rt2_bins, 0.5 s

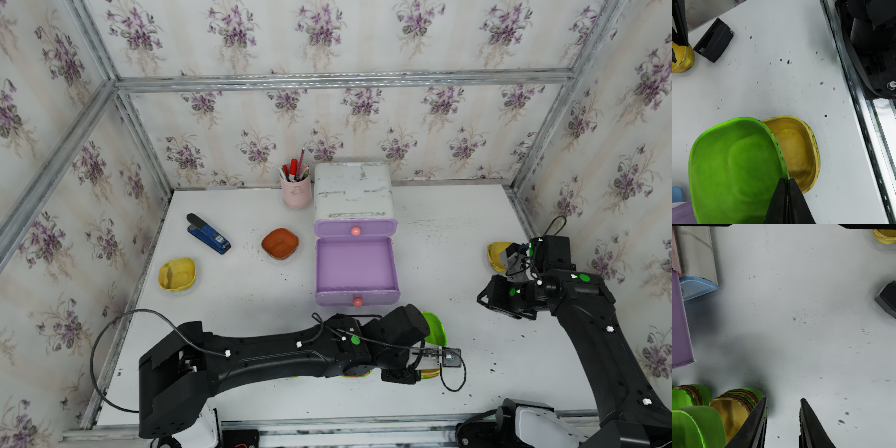R 246 -291 152, 41 25 -88, -18 -92 -35, 26. L 133 -123 142, 19 -63 -75, -94 11 -33, 4. Camera -129 51 877, 64 -2 -77, -3 -100 0

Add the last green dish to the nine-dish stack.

0 128 128 128 128 128 128 182 120 122 111 140 126 107 255
